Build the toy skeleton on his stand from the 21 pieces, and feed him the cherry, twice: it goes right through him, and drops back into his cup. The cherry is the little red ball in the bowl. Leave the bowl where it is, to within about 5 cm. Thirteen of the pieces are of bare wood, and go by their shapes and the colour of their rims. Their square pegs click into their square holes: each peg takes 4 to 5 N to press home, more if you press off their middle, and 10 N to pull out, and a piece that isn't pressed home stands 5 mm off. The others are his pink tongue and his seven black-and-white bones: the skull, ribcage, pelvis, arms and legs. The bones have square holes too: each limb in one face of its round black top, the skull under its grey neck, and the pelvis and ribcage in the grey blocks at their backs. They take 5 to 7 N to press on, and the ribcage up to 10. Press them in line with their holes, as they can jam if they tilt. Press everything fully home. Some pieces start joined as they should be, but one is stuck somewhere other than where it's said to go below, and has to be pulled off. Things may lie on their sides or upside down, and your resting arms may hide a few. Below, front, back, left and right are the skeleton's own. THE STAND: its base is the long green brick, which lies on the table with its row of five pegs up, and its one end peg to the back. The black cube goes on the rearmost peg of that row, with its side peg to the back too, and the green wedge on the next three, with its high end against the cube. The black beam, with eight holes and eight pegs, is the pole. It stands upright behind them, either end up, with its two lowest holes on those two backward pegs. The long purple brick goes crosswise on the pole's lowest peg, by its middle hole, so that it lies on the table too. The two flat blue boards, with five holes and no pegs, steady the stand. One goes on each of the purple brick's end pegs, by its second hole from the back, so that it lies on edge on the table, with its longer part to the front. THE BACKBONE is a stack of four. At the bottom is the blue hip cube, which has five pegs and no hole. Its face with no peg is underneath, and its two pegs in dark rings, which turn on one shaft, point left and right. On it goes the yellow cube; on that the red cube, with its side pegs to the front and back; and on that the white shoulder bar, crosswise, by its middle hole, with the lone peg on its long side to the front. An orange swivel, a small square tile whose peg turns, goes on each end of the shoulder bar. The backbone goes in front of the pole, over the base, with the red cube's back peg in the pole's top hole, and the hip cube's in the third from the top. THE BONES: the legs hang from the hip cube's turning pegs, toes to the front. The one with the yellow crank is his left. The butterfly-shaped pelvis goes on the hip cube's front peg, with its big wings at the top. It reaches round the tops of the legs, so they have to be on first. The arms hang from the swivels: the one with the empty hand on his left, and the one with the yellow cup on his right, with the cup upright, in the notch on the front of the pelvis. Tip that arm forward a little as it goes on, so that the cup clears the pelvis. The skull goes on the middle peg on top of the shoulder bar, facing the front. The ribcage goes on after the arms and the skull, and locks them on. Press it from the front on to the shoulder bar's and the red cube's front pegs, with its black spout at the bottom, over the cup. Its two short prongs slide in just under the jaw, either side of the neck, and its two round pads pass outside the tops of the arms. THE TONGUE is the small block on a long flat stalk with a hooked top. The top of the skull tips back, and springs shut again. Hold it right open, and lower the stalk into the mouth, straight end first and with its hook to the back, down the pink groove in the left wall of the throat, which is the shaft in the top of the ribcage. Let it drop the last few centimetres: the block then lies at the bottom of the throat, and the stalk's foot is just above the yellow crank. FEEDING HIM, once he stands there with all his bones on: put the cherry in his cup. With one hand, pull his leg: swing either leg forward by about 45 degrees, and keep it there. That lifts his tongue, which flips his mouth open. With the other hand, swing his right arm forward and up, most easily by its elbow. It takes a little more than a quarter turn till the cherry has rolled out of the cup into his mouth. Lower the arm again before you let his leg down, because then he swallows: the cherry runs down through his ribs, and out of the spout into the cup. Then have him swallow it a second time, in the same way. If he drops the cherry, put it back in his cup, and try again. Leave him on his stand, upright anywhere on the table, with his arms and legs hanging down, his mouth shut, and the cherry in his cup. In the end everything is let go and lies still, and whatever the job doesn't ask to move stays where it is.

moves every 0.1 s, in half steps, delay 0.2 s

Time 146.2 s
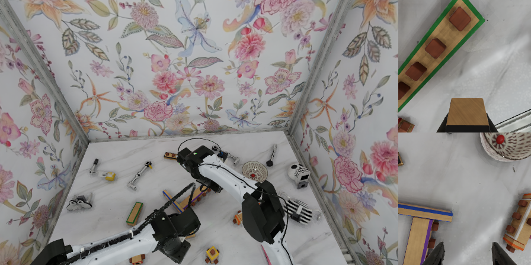C546 R518691358542586528579481442049 L475702301502600504584500445031

L441454518493562510490
L443456520496564508490
L443460518496564506490
L445464519496564506490
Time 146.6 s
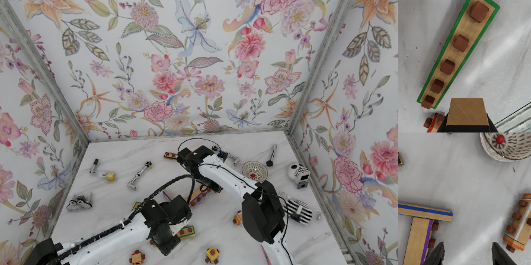C546 R518691358542586528579481442049 L467699306499600502567502426031

L445472517496564506490
L449480517496564504490
L461482508496550504490
L468492500496538504490
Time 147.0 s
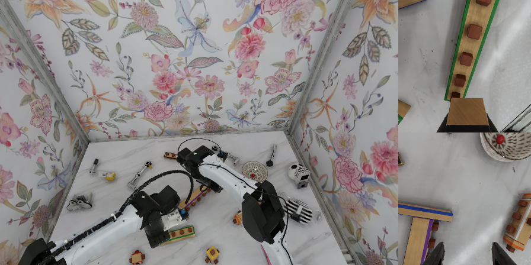C546 R518691358542586528579481442049 L460698311498600502544503410031

L474500494496528504490
L474506494496522504490
L478508493496514504490
L482506493496510502490
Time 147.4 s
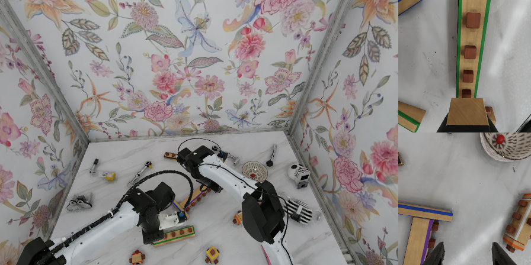C546 R518691358542586528579481442049 L458699313498600502530502405031

L486508493496506502490
L486508493496504504490
L486508493
L486508493496502504490
